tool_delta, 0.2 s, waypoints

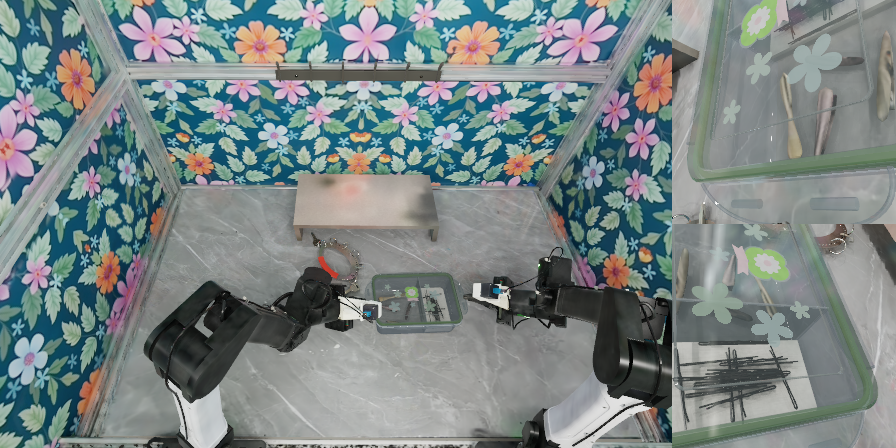R 311 811 438, -79 49 37, 20 -37 91, 0. L 60 821 434, 74 51 44, 4 62 -78, 0. Camera 886, 0 78 63, 100 0 0

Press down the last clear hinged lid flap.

R488492518501497501500 L503510516499501501500
